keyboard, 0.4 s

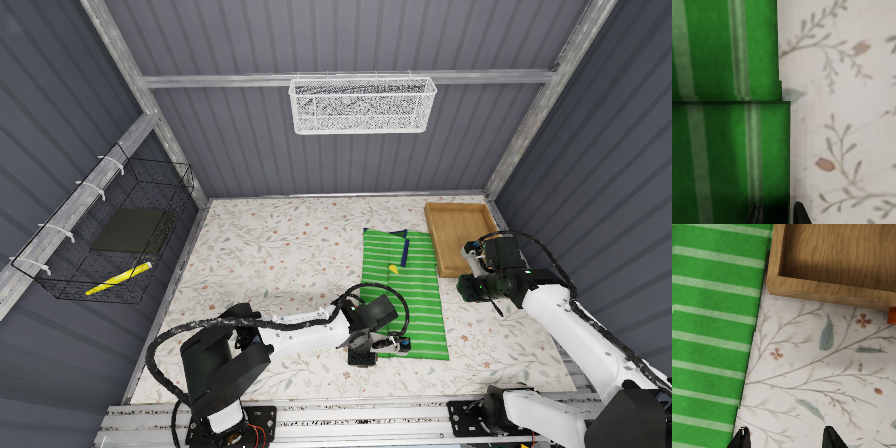R 351 691 346, -4 91 42, 99 0 10, 36. L 80 772 201, 27 96 -2, -8 0 -100, 17. Camera 794, -1 77 64, 100 1 0

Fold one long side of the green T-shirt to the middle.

L> r4 l1 x17
